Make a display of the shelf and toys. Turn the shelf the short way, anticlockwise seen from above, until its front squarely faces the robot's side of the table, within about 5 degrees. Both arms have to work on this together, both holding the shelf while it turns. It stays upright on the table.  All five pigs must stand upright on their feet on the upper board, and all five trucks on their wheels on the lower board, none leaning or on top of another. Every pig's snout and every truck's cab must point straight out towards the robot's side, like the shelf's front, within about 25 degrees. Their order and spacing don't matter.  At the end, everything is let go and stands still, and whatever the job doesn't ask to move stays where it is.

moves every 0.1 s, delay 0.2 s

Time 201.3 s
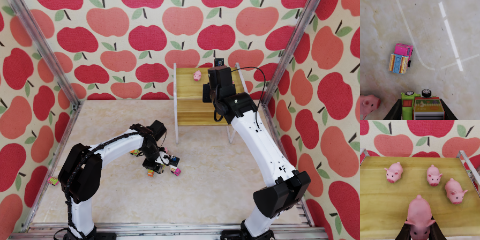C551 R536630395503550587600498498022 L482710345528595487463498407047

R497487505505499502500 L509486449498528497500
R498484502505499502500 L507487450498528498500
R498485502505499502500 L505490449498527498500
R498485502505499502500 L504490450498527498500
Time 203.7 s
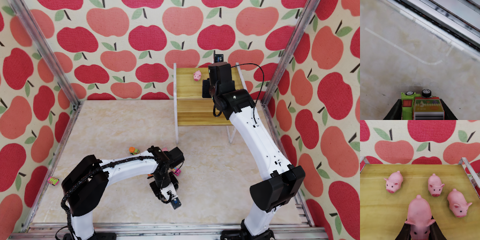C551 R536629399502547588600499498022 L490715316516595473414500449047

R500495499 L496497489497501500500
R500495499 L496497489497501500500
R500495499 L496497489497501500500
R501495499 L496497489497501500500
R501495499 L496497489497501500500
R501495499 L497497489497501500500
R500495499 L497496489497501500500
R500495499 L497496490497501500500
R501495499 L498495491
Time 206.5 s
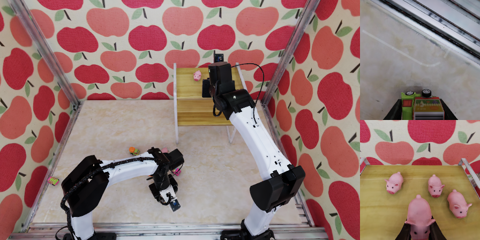C551 R536629399502546589600499498022 L489715313515594470414498450047

R500496499 L499499500
R501496499
R501496499
R501496499
R498505505 L500509500
R496513512 L500518500
R495520516 L501522501
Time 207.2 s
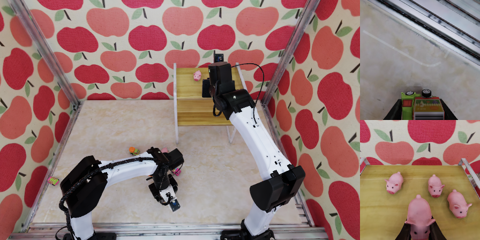C551 R536628399502546589600500498022 L489714313515594470414498450047

R495530518 L504524503
R494536517496500499500 L505519504
R494537516496500499500 L504516503
R496530512496500499500 L503513503500500501524
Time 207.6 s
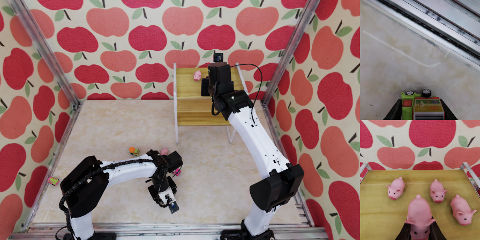C551 R534630403501543590600501498022 L489718312516594470414499450047

R497524508497500499500 L503512502499500501524
R498519506497500499500 L502512502499500501515
R499519505497500499500 L502512502
R499520504496500499500 L502511502
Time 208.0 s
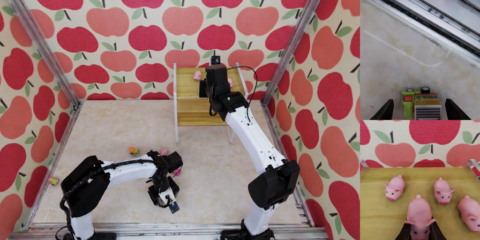C551 R534633405501543590600501498022 L489719313516594470414499450070

R499520503496500499500 L501511502
R499520503495500498531 L501511502
R499520503495500498531 L501511502
R499520503495500498519 L501511501
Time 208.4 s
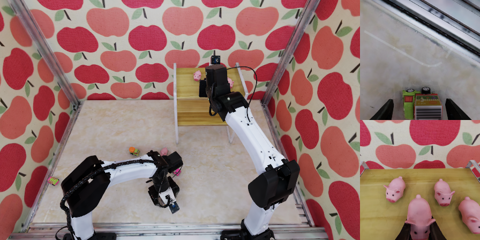C551 R534632405501542591600501498033 L489719313517594470414499450070

R499520503495500498500 L501511501
R499520503495500498500 L501509501
R499519502496500498500 L501508501
R500516501496500499500 L499493503500499501500
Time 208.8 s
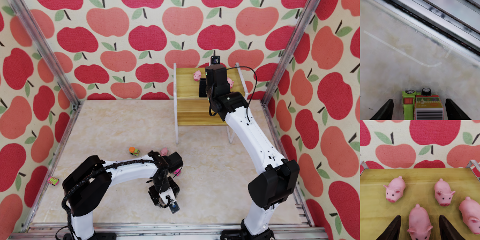C551 R534633405501543590600501498052 L489719313516594470414499450070

R500510500 L498477505
R500504500 L498470506500498501500
R500492484 L493460509504491501500
R500483469 L485454511507483502500
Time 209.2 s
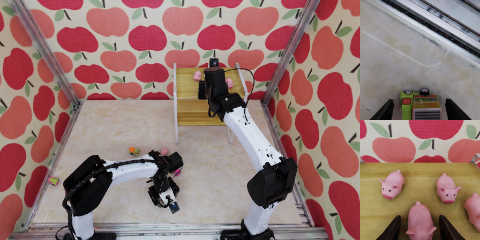C551 R533637406502545589600500498052 L489718313515594469414497450070

R501480456499496500500 L477461511508480503500
R502477445500492500500 L473472512507479505500
R503477443501490501500 L470486511506479506500
R500485457500491501500 L475495509504483507500
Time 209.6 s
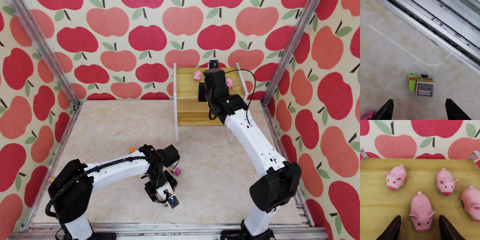C551 R533635399501546589600499500052 L487706314520595476420502440070

R493498460499488500500 L476495509505483505500
R489512460498486500500 L476494511507483504500
R487518454497483500500 L473494512508481504500
R489504465500486501500 L481494513508485502500
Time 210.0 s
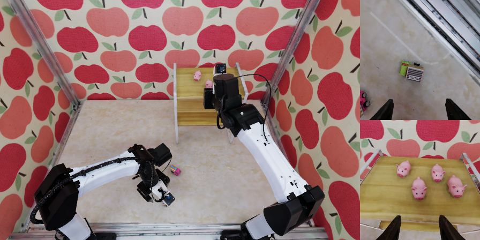C551 R535632384493546588600499509052 L479704314519596480431499428070

R486503472503486502500 L482495514508484502500
R482514477503485502500 L481497514508483502500
R479530475502484502500 L477497515508481502500
R481519481502486502500 L482496515508484501500
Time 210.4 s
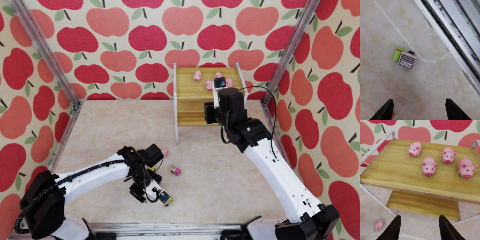C551 R533636375484547587598499519052 L473703315520597485440500420070

R480514484504486503506 L483496515508484501500
R479512486506485504506 L482497515508483501500
R477523483505484504500 L478498515508481502500
R480516487504486504500 L482497514508484502500
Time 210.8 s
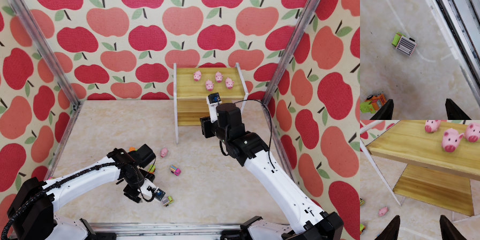C551 R529649369473550582595498532057 L467703316520597491453502412070

R478514488505486504500 L483497514508484501500
R478514487506485504500 L482497515508483501500
R476522483505483504500 L478497515509481501500
R480515487505486504500 L483497515508484501500
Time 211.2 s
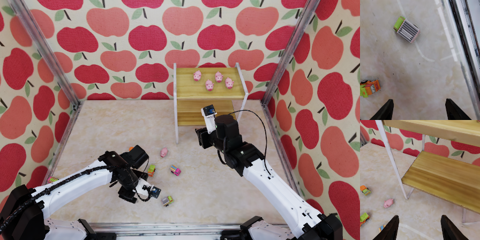C551 R525659365465550579591499541057 L462703316520598496464503407070

R479513488505485504500 L483497515508484501500
R477514487506484505500 L482497516508483501500
R475522483505483504500 L479497516508481501500
R479516485504485504500 L483497515508484501500
